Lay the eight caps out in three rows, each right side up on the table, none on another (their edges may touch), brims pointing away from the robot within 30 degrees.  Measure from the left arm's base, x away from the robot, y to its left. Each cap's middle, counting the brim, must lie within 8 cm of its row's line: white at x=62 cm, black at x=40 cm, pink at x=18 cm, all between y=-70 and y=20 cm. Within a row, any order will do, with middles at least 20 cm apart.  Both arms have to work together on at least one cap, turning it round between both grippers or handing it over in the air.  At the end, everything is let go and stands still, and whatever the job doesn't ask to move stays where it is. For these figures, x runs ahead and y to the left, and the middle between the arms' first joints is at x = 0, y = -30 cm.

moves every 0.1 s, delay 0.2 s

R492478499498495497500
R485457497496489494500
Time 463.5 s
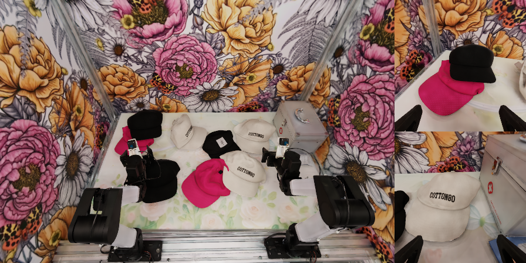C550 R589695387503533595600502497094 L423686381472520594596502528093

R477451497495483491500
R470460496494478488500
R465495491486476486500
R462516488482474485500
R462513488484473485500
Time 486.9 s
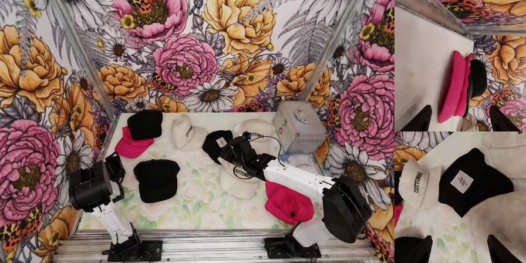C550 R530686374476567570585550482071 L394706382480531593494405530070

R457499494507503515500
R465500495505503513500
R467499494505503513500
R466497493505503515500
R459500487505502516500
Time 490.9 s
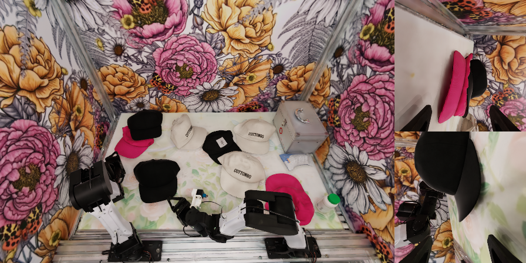C550 R467707324426532559526595482071 L394706382480531593494405530070

hold
hold
hold
hold
hold
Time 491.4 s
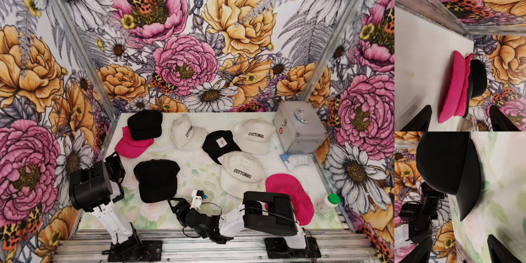C550 R467707324426530560524595481071 L394706382480531593494405530070

R497504505500499500500
R494508510500498500500
R491511515500497500500
R487509517500495500500
R487504515500496500500
R488504511500496498500
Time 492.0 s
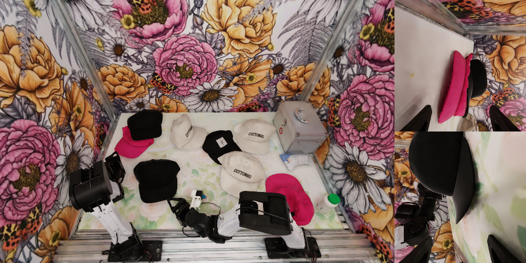C550 R465710326426530560523595481070 L394706382480531593494405530070

R488504507500496497500
R488504508501497497500
R485504512501498496500
R484505514501498496500
R487505512500498496500
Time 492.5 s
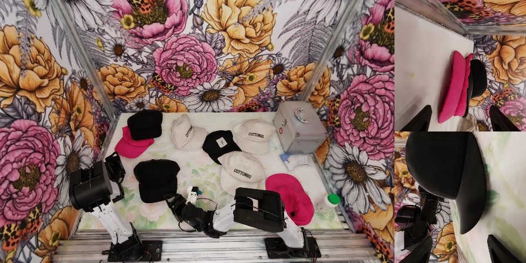C550 R461710330424529558521596481070 L394706382480531593494405530070

R490506511500498496500
R491505509500498496500
R490505509501498496500
R492505508501498496500
R493505508501498496500
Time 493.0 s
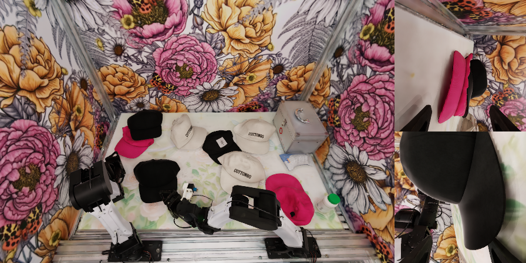C550 R456710333424529558521596481070 L394706382480531593494405530070

R493505509500498496500
R492505509500498496500
R493505509500498496500
R496506506500498496500
R498506505501498496500
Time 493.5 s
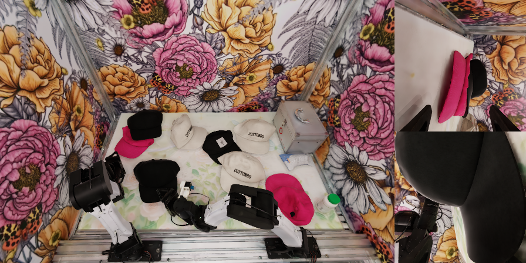C550 R453710335424529558521596481070 L394706382480531593494405530070

R499505504501498496492
R499505504501498496492
R499504504500498497484
R498503504501498497484
R498502504501499498484
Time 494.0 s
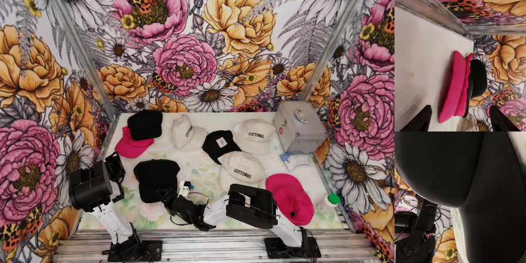C550 R453711336424530558523595481060 L394706382480531593494405530070

R498500502501499499484
R499498500500499500484
R499497500500500501484
R499497500500500501484
R499497501500500501484
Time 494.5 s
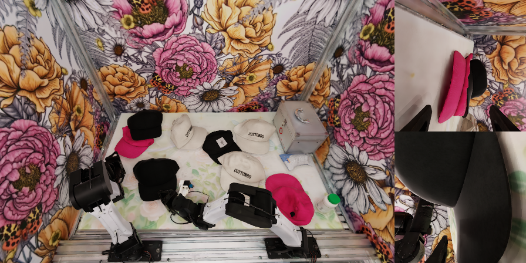C550 R452712336424532557526595482030 L394706382480531593494405530070

R500497501500500501487
R500498500500500501489
R502502498500500499492
R503507498499500497493
R504511497498500495494
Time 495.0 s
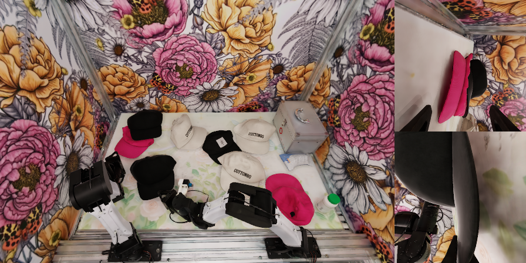C550 R451709337423527557521596483007 L394706382480531593494405530070

R505512497498500494495
R505512498498500495495
R505510498499500495495
R505510499499500495495
R504510498499500496495
R504511499499500496495
R504511499499500496495
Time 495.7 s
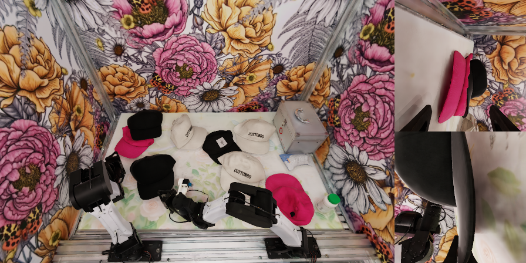C550 R451708337422527557520596483005 L394706382480531593494405530070

R504511499499500496495
R504511499499500496495
R504511499499500496495
R504510499499500496495
R503510499499500497495
R503510499499500497495
R503510500499500497495
R503510499499500497495
R503510499499500497495
R502509499499500497495
R502509500499500497495
R502509500499500497495
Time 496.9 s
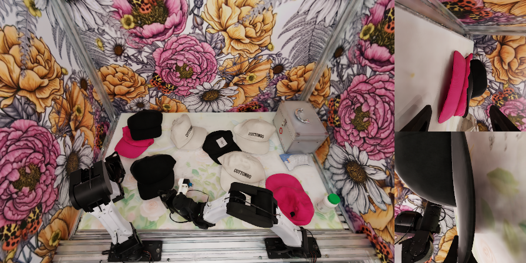C550 R451708337423527557521596483005 L394706382480531593494405530070

R502509499499500497495
R502509499499500497495
R502509499499500497495
R502509500499500497495
R502509500499500497495
R502508499499500497495
R502509499499500497495
R502497499499500497495
R502485500499500497495
R502464500499500497495
R502445499499500497495
R509436506
R515429513501498504495
R521431521502497509495
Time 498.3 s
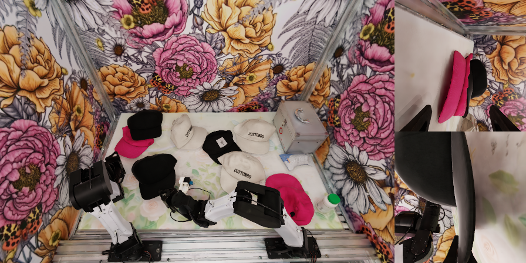C550 R454705336425534557528594481005 L394706382480531593494405530070

R525432528503497513495
R524431531505496516495
R510433522507497517495
R498434514508497518495
R500431515509496518495
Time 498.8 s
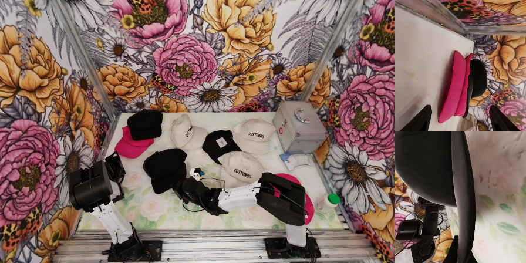C550 R467700343427545552537590474005 L394706382480531593494405530070

R510427522509496519495
R508427521509497519495
R498429516511498519495
R499427517512497520495
R497427516512497520495
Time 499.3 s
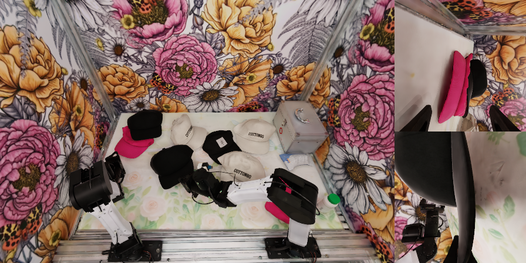C550 R475699348427547549538588472005 L394706382480531593494405530070

R495427514512498520495
R489428511513498520495
R487428509514499520495
R487428509514499520495
R487428509514499520495
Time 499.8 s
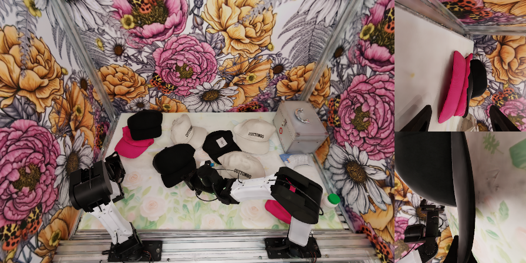C550 R478699350426548547538588471005 L394706382480531593494405530070

R486429510513499520495
R486431511513500520495
R497430520513499521495
R508434527511498520495
R519440532510497518495
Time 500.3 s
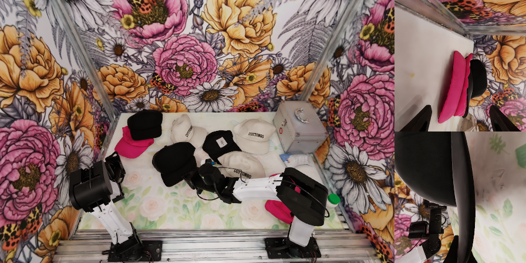C550 R479694350424546546537589473005 L394706382480531593494405530070

R513453523509497515495
R513462516507495513495
R515468515506494511495
R521467518506493511495
R516467517507495510495
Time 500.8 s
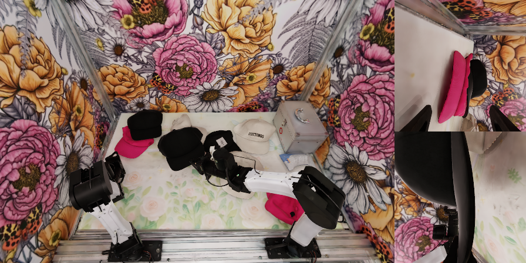C550 R488682360421537548528593475005 L394706382480531593494405530070

R515465516508494510495
R516465515508492510495
R520463519507491510495
R515464517508494510495
R514460518510494510495
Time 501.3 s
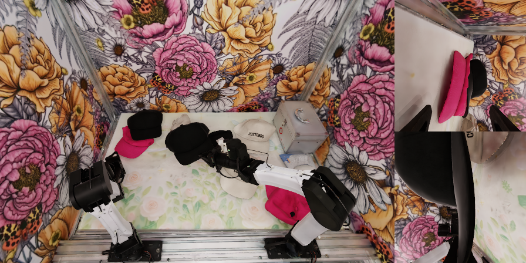C550 R499679367418537545527592473005 L394706382480531593494405530070

R513456518511492510495
R518452523511491511495
R514454522512494510495
R514457520512493509495
R516460519511492508495
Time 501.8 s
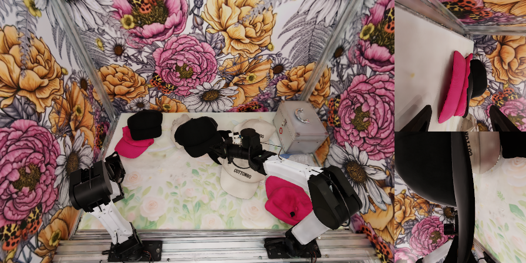C550 R511675376416535542524592471005 L394706382480531593494405530070

R519460521511491508495
R516464521512493508495
R511471517511493507495
R506478514509492505495
R505480515508493505495
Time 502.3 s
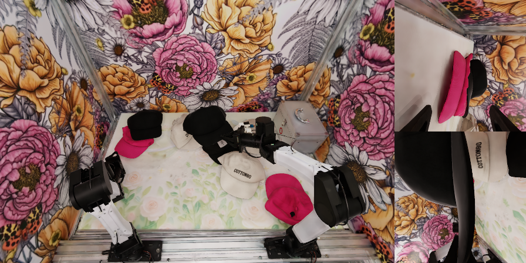C550 R522666383414530541520594473005 L394706382480531593494405530070

R506480517509494505495
R505481516509495504495
R502483514509495504495
R501483513509495504495
R501484513510496504495
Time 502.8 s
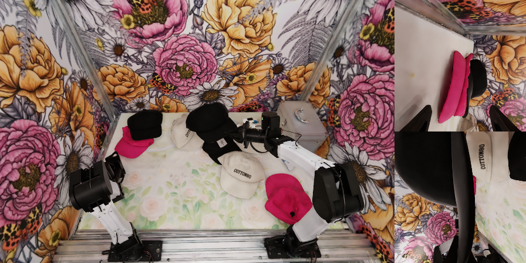C550 R526664386411528537519594473005 L394706382480531593494405530070

R501485514510496504495
R502485514510497503495
R499485513510497503495
R497485511510497503495
R495486510510497503495
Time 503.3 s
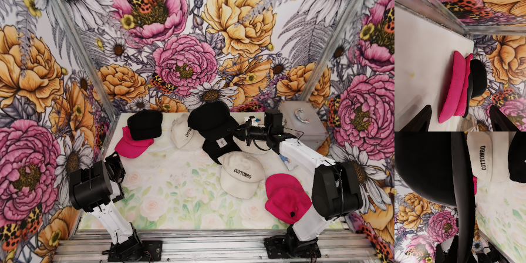C550 R529663387411528535519594473005 L394706382480531593494405530070

R495487510510497503495
R495487511510497503495
R495487511510497503495
R496487510510498503495
R497486508510499503495
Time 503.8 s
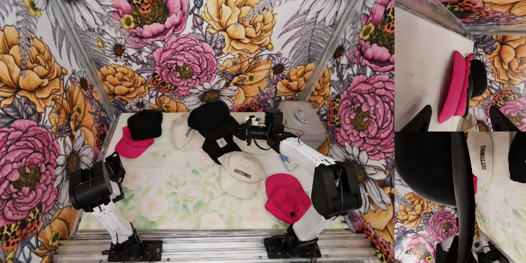C550 R529662388410527534519594473005 L394706382480531593494405530070

R498486506509499502495
R499488505508500502495
R500492504505500501495
R500495503503500501495
R500499502
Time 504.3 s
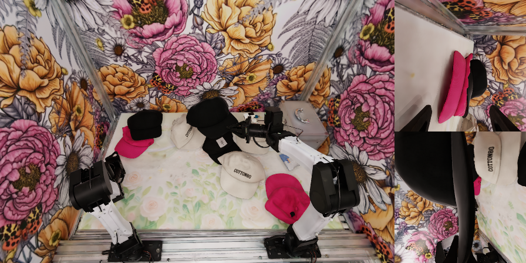C550 R528660389409523534517596480005 L394706382480531593494405530070

hold
hold
hold
hold
L506505502
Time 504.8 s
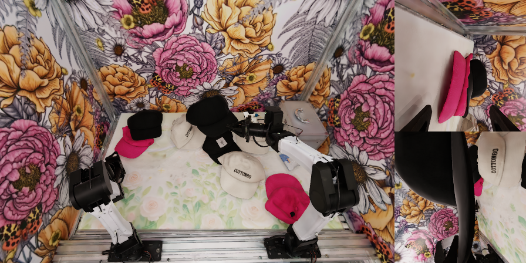C550 R528659390409522534516597482005 L394706382480531593494405530070

L512511504
L513512507
L513509509
L506502510
L501502511
L498502516
L497502519
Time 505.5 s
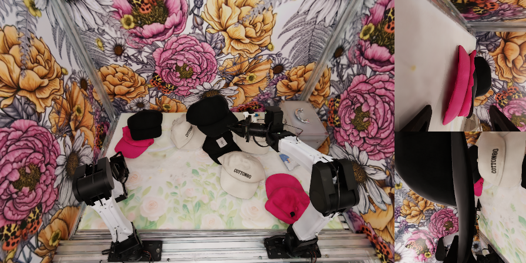C550 R528659390409522534516597482005 L397709385480530593495405530070

L499503516
L500504514
L500505512
L500504513
L500503511
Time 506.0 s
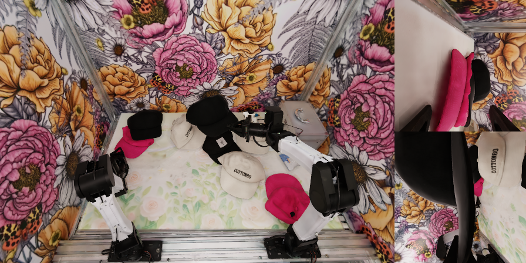C550 R528659390409522534516597482005 L396709391480529593495404529070

L501504509
L501504509
L501504509
L501503510
L501504507
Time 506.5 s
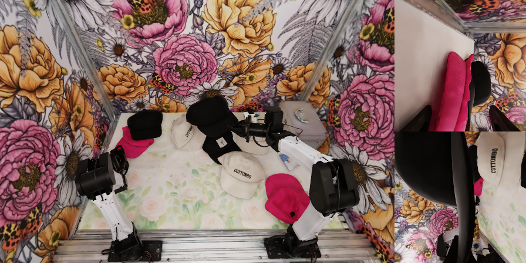C550 R528659390409522534516597481005 L395709395480530593495405529070

L502504505
L503503502
L503503501499499498492
L503503501499499498492
L503503502499499498484
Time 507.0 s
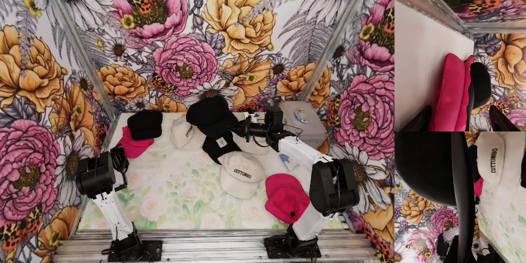C550 R528659390409522534516597481005 L394710397479530593495405530068

L502502501500500499484
L501500501500500499484
L500499501501500500484
L500498501501500500484
L500497502501500500484
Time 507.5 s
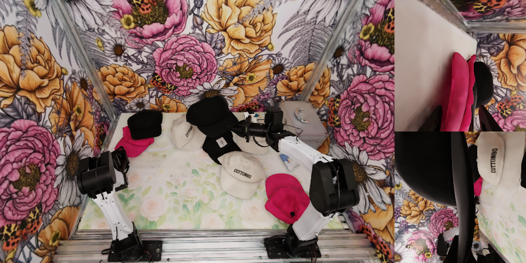C550 R528659390409522534516597481005 L395711397479532593493405531042

L500497502501500501484
L500497501501500501484
L500498500501500501487
L500499500501500500490
L500503499499500500491
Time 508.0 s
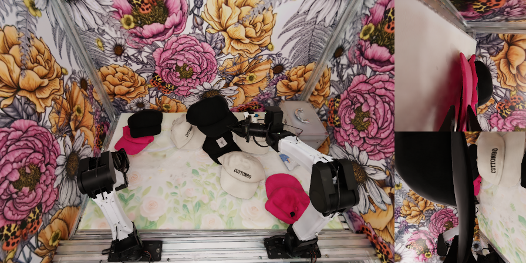C550 R528659390409522534516597481005 L395710398479531593493405530013

L501509496496500499493
L502514494494500498495
L502515494494500498495
L502515494494500498495
L502515494494500498495
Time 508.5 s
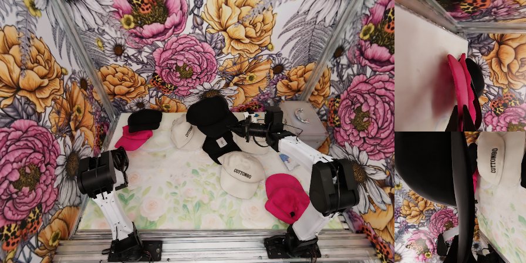C550 R528659390409522534516597481005 L394706399479525594495403525006

L502513495495500498495
L502513495495500498495
L502513495495500498495
L502512495495500498495
L502512495495500498496
L502512495495500498496
L501512495495500498496
L501512496495500498496
L501512496496500498496
L501512496496500498496
L501512496496500499496
L502511497496500499496
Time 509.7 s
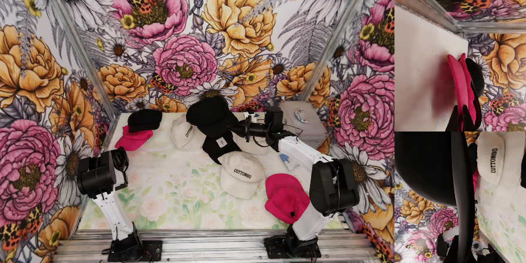C550 R528659390409522534516597481005 L395706399479526594495403525006

L502511497496500499496
L501511497496500499496
L501510497496500499496
L500510498496500499496
L500509498496500499496
L501510498496500499496
L501510497496500499496
L501510497496500499496
L501509498496500499496
L501509498496500499496
L500509498496500499496
L501510497496500499496
L500507487496500499496
L500505476496500499496
L500501467497500499496
L500499464497501498495
L498496461497501498495
L498494459
L499494470
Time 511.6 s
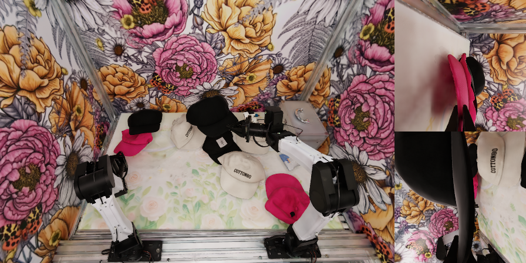C550 R528659390409522534516597481005 L395706389479527594496404526006

L499492470
L499492468
L499491473
L499489469
L498488468
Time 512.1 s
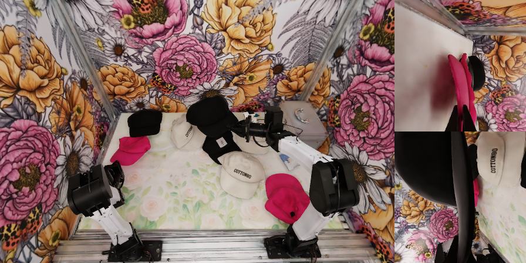C550 R528659390409522534516597481005 L395705374479530593494404529006

L498488473
L498470482
L498454492503501501495
L503445495503505502495
L507439501505508504495
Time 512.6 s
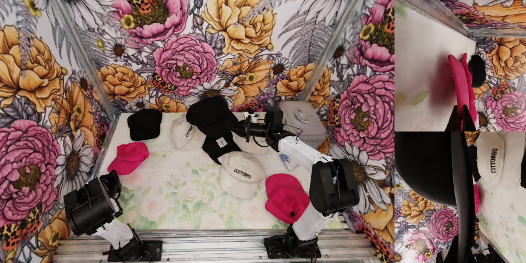C550 R528659390409522534516597481005 L396704362480533592492406532006

L515444507507517507495
L524449509509524509495
L530452509511529510495
L534453509513531511495
L535452509514532512495
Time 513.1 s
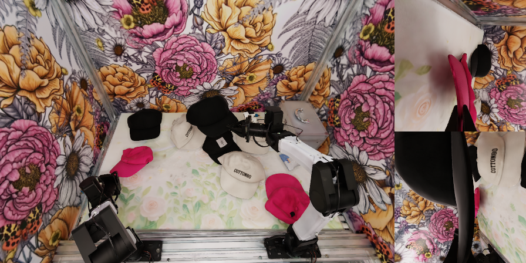C550 R528659390409522534516597481005 L403699357493544590492410543006

L535452508515532512495
L534451508515532513495
L532451508516532514495
L531451509517532515495
L531452510518532515495
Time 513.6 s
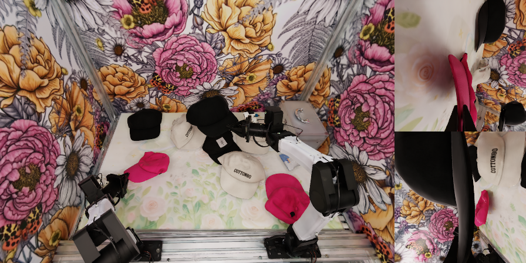C550 R528659390409522534516597481005 L418698354527546584505412547006

L529452511520532515495
L528452512521531515495
L526453514522531515495
L525453516524530514495
L525454517525530513495
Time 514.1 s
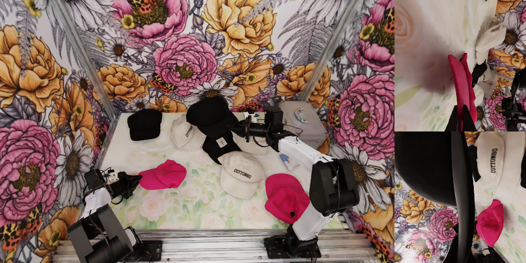C550 R528659390409522534516597481005 L434697349557549565522414546006

L525455518526529511495
L525456520526529510495
L524457522527529508495
L525459523526528507495
L526461523526528506495
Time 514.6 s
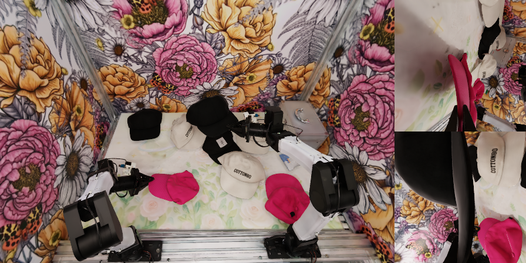C550 R528659390409522534516597481005 L448694345577552537540416536006

L527464523526527505495
L527467523525526505495
L527470523524526504495
L529472524524525503495
L530474524523525502495
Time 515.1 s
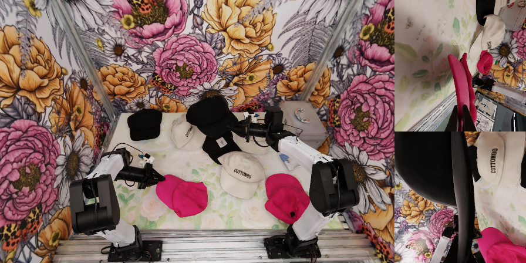C550 R528659390409522534516597481005 L461690342585552504551416518006

L531475523523525501495
L532476524522525500495
L533477523522525499495
L534479522521524499495
L536480521520524498495
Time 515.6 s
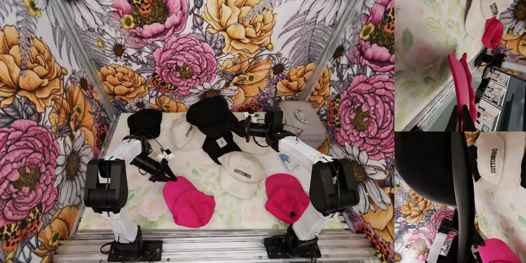C550 R528659390409522534516597481005 L473687340580553471555417499006

L534484521519522497495
L531487520518519496495
L521486516515512495495
L512487513512505495495
L507487511510501495495
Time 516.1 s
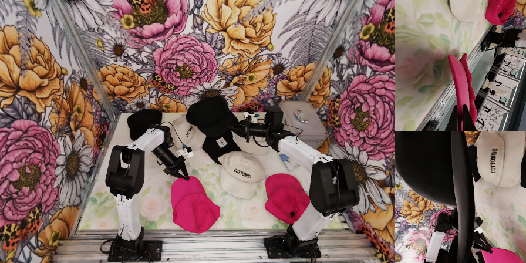C550 R528659390409522534516597481005 L485689341565556449552418476006

L506488511510498496495
L506490512510498496495
L506492514510497495495
L507493517512497495495
L508495518512497494495
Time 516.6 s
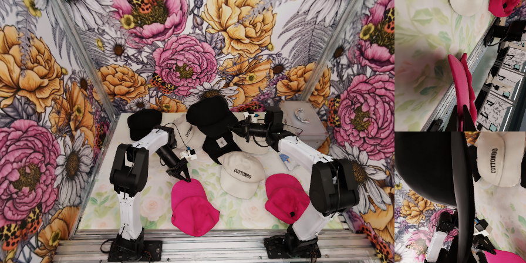C550 R528659390409522534516597481005 L486691340562556446551418473006

L509495520513497494495
L510494522515497494495
L510491524516497493495
L511490525517497493495
L511489526517497493495
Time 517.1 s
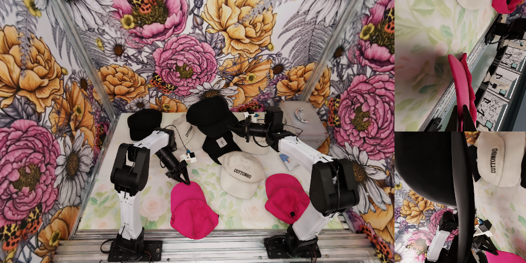C550 R528659390409522534516597481005 L485693338561555443552418477006

L511489526517497493495
L511489526517496493495
L510490526517497493495
L510491524516497493495
L509492521515497494495
L508495516512498495495
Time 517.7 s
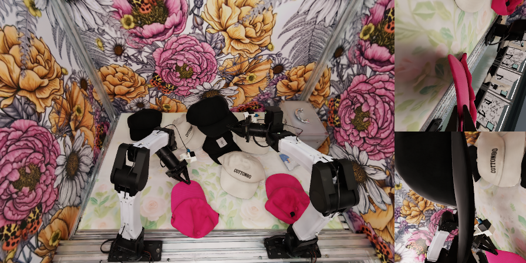C550 R528659390409522534516597481005 L485692339562556445552418475006

L505499512508499496495
L504503509505499498495
L502504505
L501504502
L500503500
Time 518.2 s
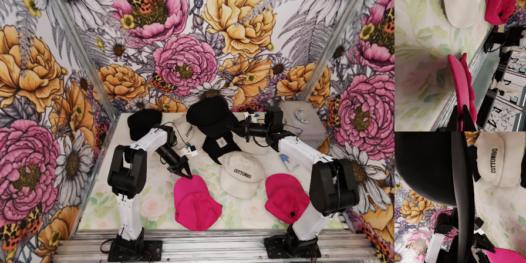C550 R528659390409522534516597481005 L487690344566559453548419467006

L499502498
L499502498
L499502498
L499502498
L499502498
L499502498
L499502498
L499502498
L499502499
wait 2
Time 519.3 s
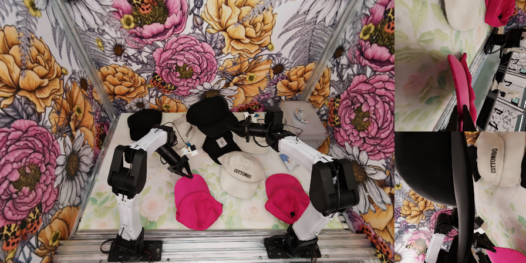C550 R528659390409522534516597481005 L488690344566559454548419466006

hold
L498511504500502500508
L497521509
L495530512500503501500
L492537515501503501500
L488541517504504502500
L486544517507505503508
